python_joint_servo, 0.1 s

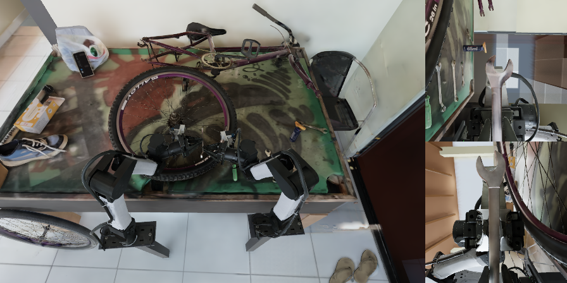R joints 27 97 28 67 -42 91, 299 -26 188, 34 94 -1, -3 0 -100, 9. L joints -27 107 42 63 47 -90, 339 -4 187, 28 -96 -2, 1 -1 100, 9. Camera -171 -30 978, 54 -3 -84, -7 -100 -1
right.servo_j([0.476, 1.692, 0.497, 1.164, -0.741, 1.587])
right.gripper.move(0.009)
left.servo_j([-0.476, 1.865, 0.735, 1.100, 0.816, -1.567])
left.gripper.move(0.009)

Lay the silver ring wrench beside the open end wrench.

right.servo_j([0.486, 1.705, 0.514, 1.160, -0.722, 1.587])
right.gripper.move(0.000)
left.servo_j([-0.477, 1.867, 0.732, 1.102, 0.822, -1.566])
left.gripper.move(0.000)
